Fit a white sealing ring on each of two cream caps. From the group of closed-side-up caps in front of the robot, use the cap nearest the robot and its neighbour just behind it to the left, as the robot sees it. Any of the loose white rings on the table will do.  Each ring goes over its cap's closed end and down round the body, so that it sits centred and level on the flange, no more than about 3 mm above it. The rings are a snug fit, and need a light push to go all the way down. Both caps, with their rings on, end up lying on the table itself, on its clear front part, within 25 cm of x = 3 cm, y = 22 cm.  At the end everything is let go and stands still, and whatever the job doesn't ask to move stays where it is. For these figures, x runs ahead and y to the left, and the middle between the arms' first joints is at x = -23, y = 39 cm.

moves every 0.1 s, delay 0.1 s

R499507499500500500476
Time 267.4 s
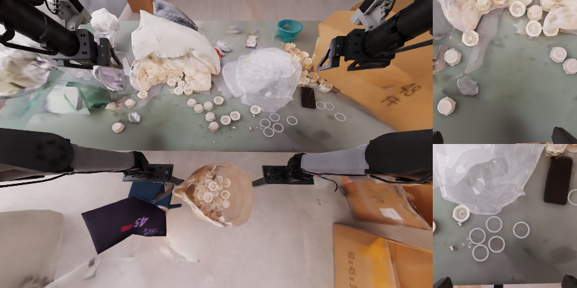C567 R592568340500589546600502497092 L413567343502586551600500497092

R498514498500500500476
R495530496500501500487
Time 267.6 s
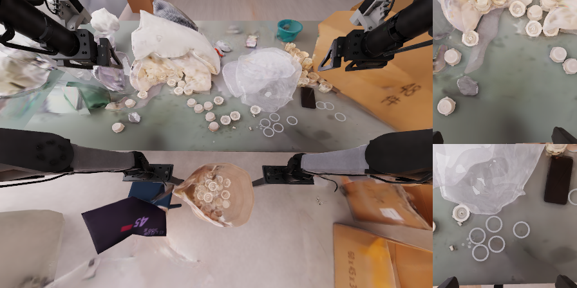C567 R592571340499590544600502497069 L413567343502586551600500497092

R494537494502502500500
R490550493501508501500
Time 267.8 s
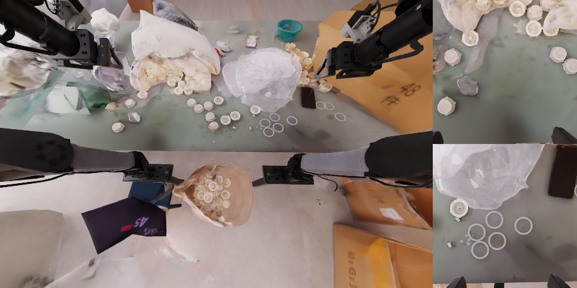C567 R591579337498591541600503497069 L413567343502586551600500497092

R490558495500513502500
R491562498496522503500
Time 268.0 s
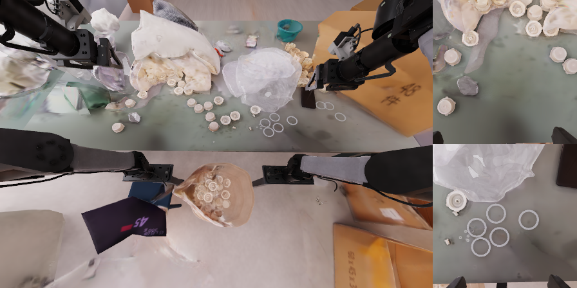C567 R588590334498593537600505494069 L413567343502586551600500497092

R494560500493529504500
R496550502492534504500
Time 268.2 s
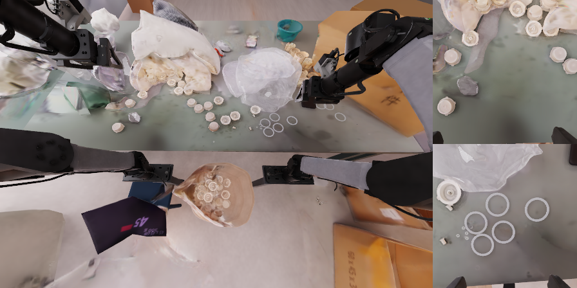C567 R586601333500595531598506483069 L413567343502586551600500497092

R498548502490536505500
R498547500488537506500
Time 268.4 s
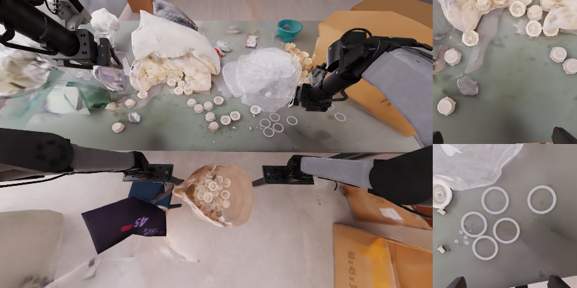C567 R585609333502597525594507467069 L413567343502586551600500497092

R498546497486537506500
R497546496486536506500
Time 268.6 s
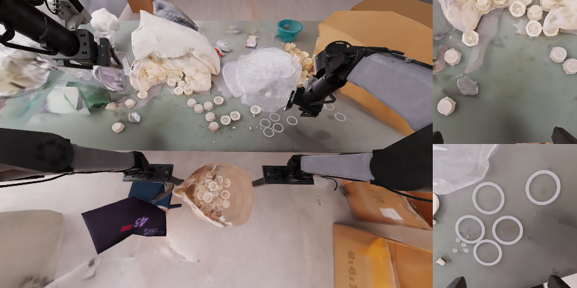C567 R584617332502599517587507451069 L413567343502586551600500497092

R496547495485535506500
R496545494488529504500
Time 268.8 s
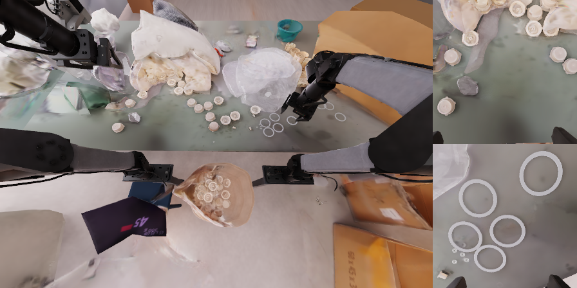C567 R584624332501600509577505437069 L413567343502586551600500497092

R496541494490523504500
R496531495495516503500
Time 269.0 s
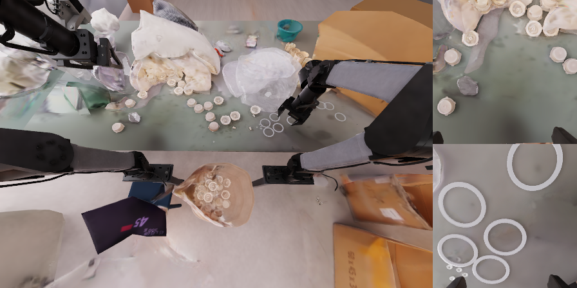C567 R584631332501600503569502428069 L413567343502586551600500497092

R496523497497510502500
R497514497498506502500
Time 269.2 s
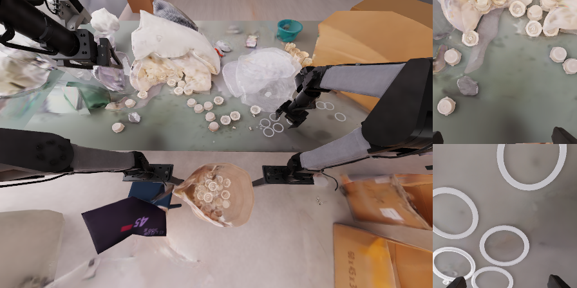C567 R583635332500600502565502424069 L413567343502586551600500497092

R497508497498504501500
R497505495497502501500
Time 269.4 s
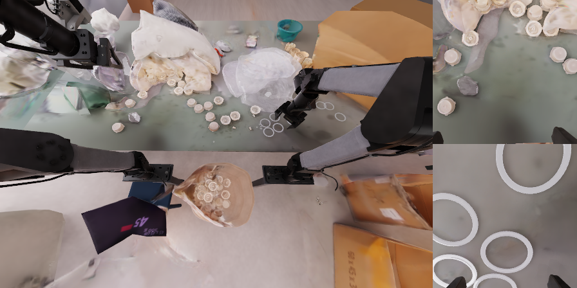C567 R583636333500600504564503423069 L413567343502586551600500497092

R497504492497502501500
R497504491496501501500
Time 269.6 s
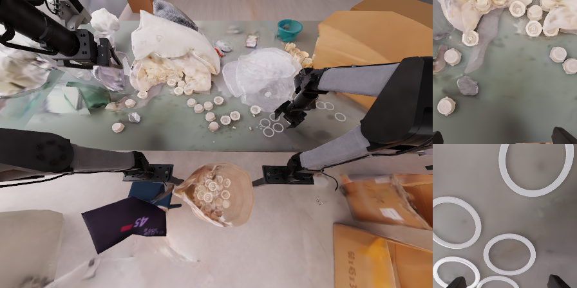C567 R584636333500600505563503423069 L413567343502586551600500497092

R497504490496501502500
R497503492496501501500
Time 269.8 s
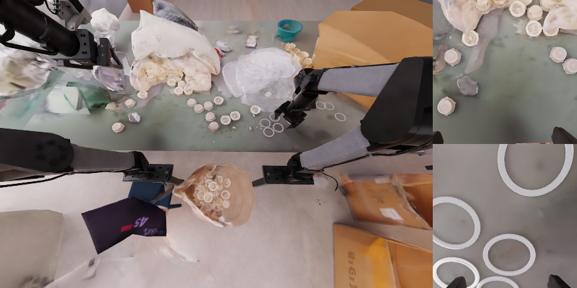C567 R583636333500600504563503422069 L413567343502586551600500497092

R498503492496501501500
R498502493497500501500
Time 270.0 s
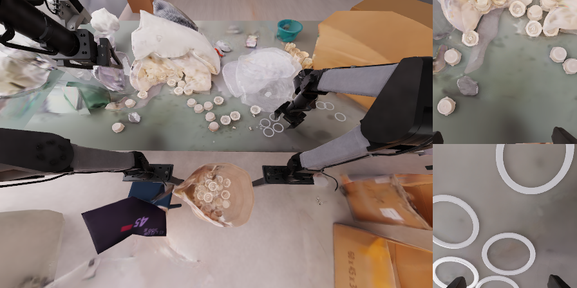C567 R583637333500600503562503422069 L413567343502586551600500497092

R499501494
R499500495
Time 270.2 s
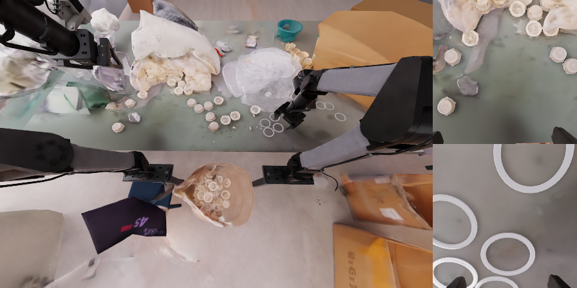C567 R583637332499600503562503422069 L413567343502586551600500497092

R500499496
R500499497
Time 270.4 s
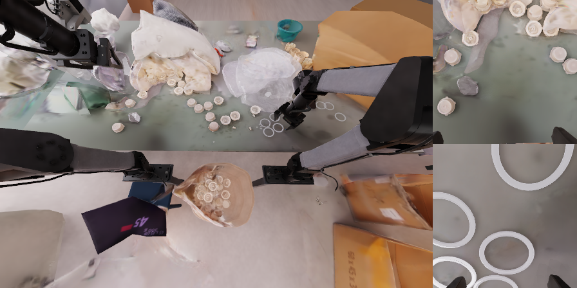C567 R583637331499600502562502422069 L413567343502586551600500497092

hold
hold
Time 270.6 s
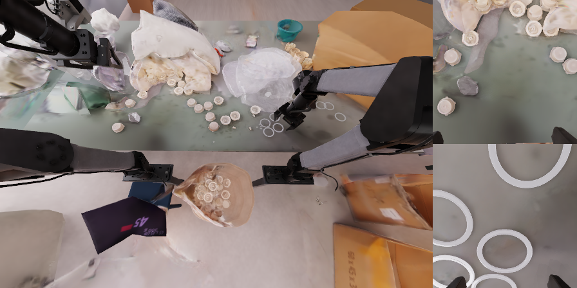C567 R583637331499600501562501422069 L413567343502586551600500497092

hold
hold
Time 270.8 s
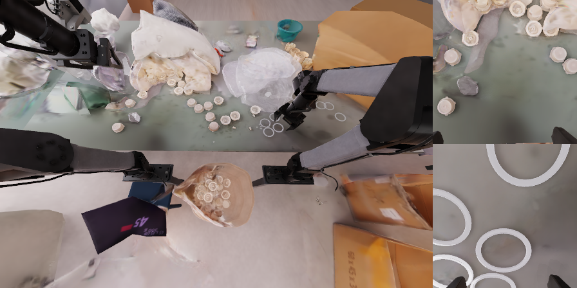C567 R583637331499600501562501422069 L413567343502586551600500497092

hold
R500505502
R499510502
R499513503
